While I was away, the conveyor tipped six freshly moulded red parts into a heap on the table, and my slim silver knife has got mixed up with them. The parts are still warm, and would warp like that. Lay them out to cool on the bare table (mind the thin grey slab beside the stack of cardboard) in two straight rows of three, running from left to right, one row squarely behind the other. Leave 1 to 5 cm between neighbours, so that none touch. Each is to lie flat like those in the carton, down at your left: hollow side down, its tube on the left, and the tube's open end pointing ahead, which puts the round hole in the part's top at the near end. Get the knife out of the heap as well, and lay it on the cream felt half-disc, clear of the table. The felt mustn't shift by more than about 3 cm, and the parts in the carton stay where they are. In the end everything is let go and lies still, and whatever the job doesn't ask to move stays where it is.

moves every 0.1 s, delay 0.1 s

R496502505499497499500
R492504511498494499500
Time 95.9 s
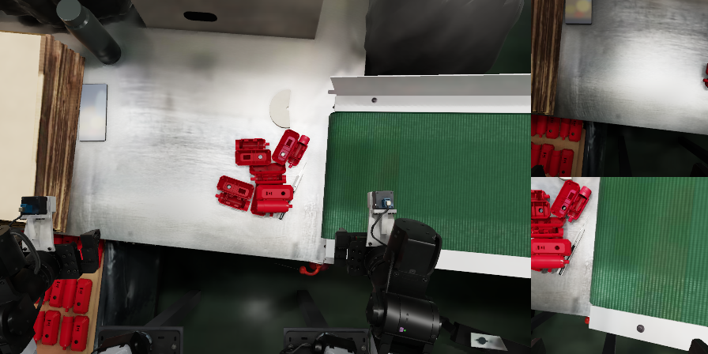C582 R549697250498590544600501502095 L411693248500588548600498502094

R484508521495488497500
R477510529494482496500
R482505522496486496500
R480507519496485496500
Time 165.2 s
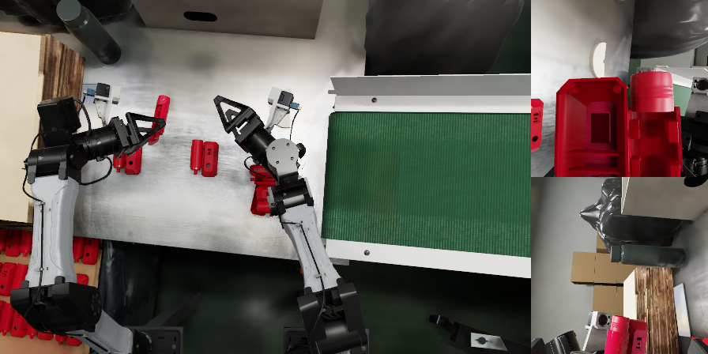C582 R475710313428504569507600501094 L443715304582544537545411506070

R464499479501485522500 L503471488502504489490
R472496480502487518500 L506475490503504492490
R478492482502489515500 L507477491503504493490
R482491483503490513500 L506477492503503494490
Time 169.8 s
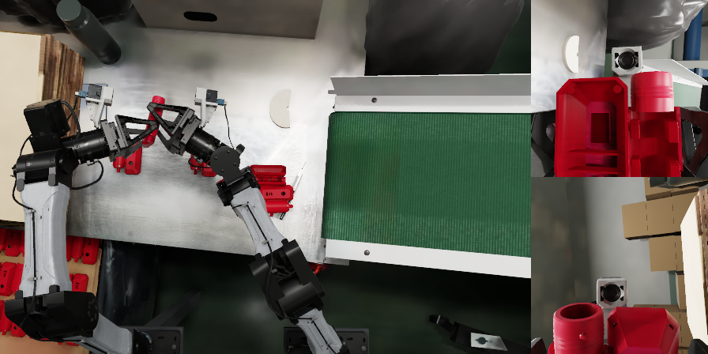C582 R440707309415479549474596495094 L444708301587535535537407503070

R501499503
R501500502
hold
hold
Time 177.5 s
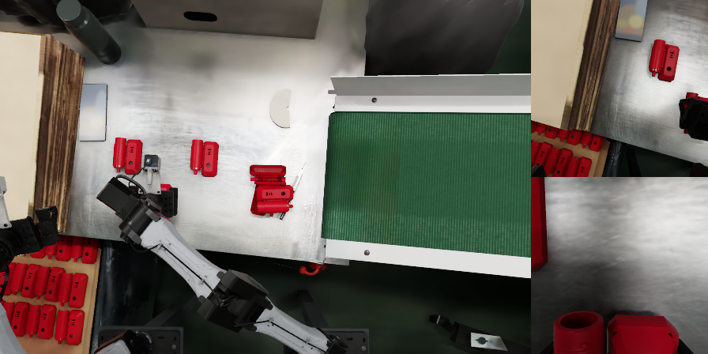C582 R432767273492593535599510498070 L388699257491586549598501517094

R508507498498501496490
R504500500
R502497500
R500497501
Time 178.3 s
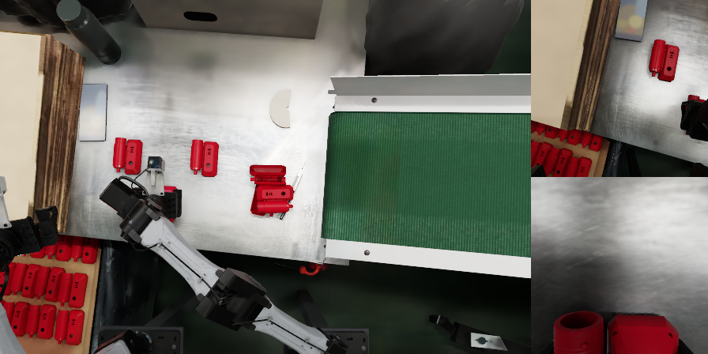C582 R434769272497594533600504497070 L388699257491586549598501517094

R497498501
R498498501
hold
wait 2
R500500499500500500517
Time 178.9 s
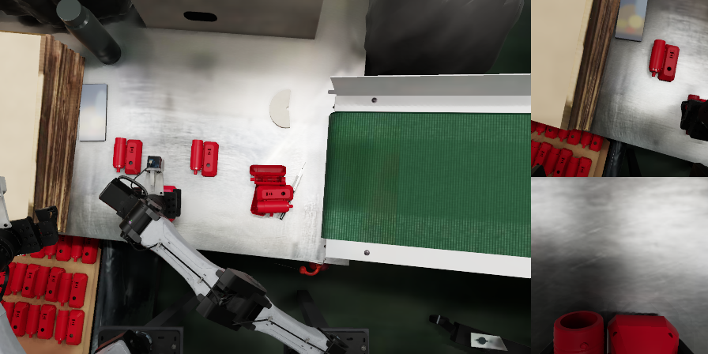C582 R434769272496594534600505497070 L388699257491586549598501517094

R500500499500500500517
R500500500500500500513
hold
hold
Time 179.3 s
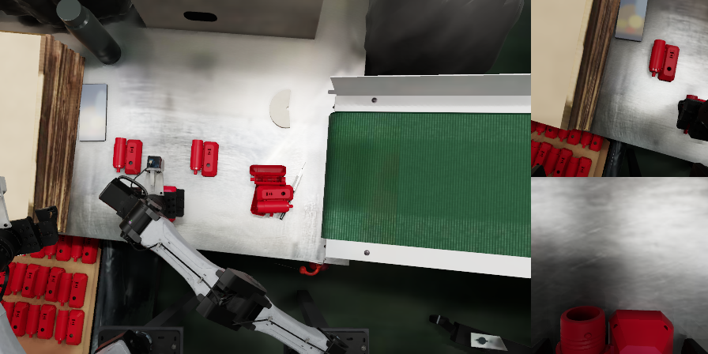C582 R434769272496594534600505497086 L388699257491586549598501517094

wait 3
R500490498
R500479495
R507464496
R513451498499500500500
R525452505498500499460
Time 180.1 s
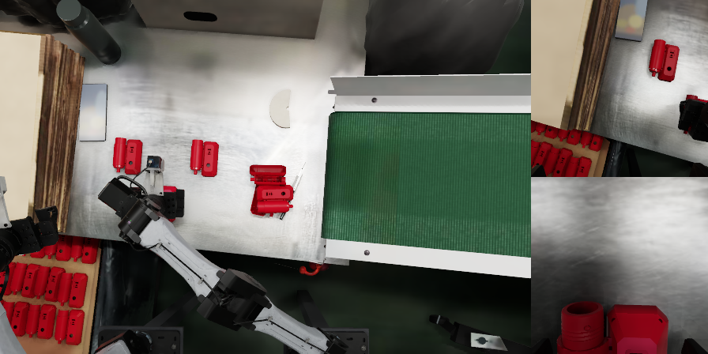C582 R435767272498595533600503497086 L388699257491587549598501517094

R532454513498499499460
R542462519497499499460
R534473515497498499474
R533479511496497499483
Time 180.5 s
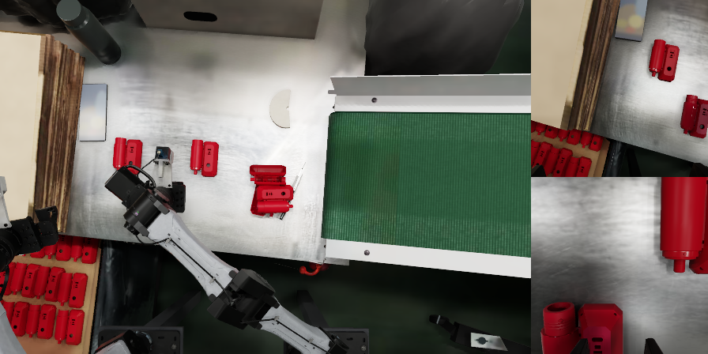C582 R444758277500595531600502494031 L388699257491587549598501517094

R533483507495495498495
R537483507493495498500
R528482504495495499500
R534480507495496499500
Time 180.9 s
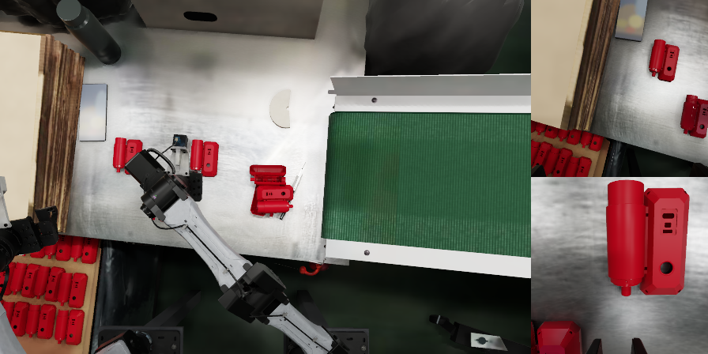C582 R456757282504597526600498495021 L388699257491587549598501517094

R536478506495496500500
R540477506494495500500
R533479503495496500500
R534481502495496500500
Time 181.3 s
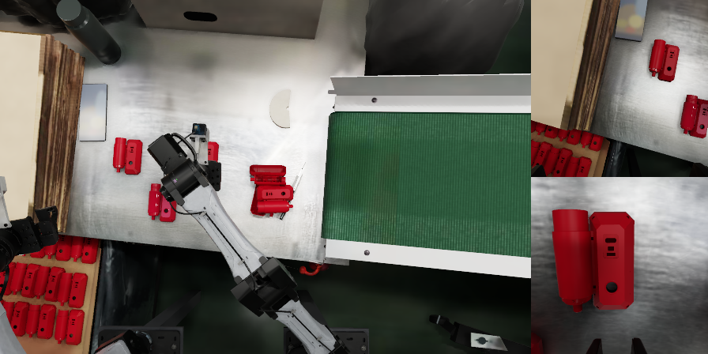C582 R466754286505597522600496495021 L388699257491587549598501517094

R535481499495495501500
R540480499494495501500
R531480498495495501500
R533480499496496502500
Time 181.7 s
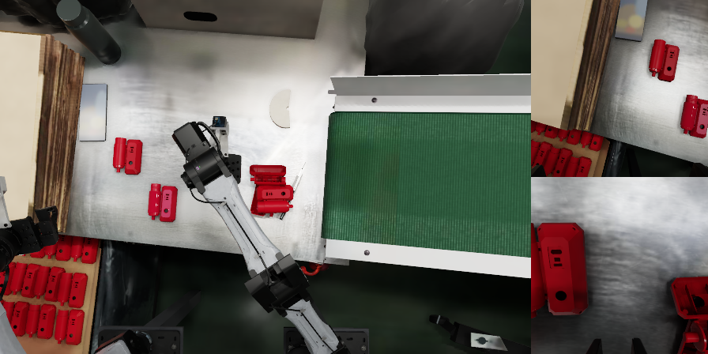C582 R477752289506598517600495496021 L388699257491587549598501517094

R535481496495495502500
R540480495494495502500
R531480496495496502500
R533481494495496503500
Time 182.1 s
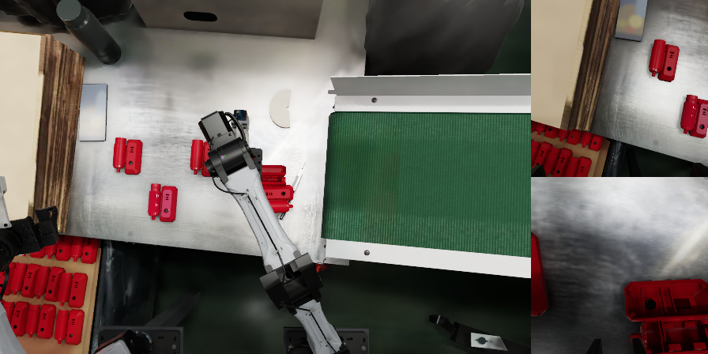C582 R491750291506599512600494496021 L388699257491587549598501517094

R534482491494495503500
R539479490494495504500
R530480490495495503500
R529481489496496504500
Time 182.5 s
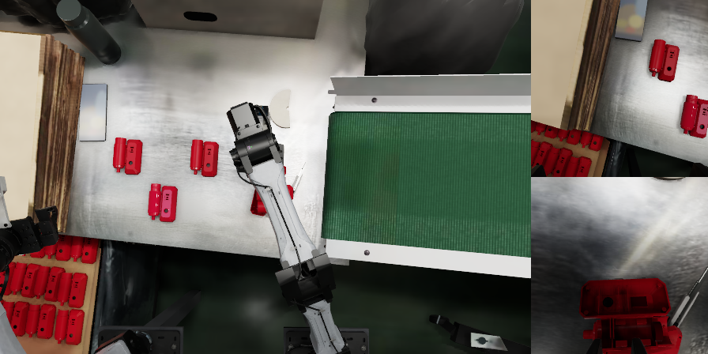C582 R503747291505600507600495496021 L388699257491587549598501517094

R524483486496495504500
R522484485496495504500
R518483487496495504500
R517484489497496504500
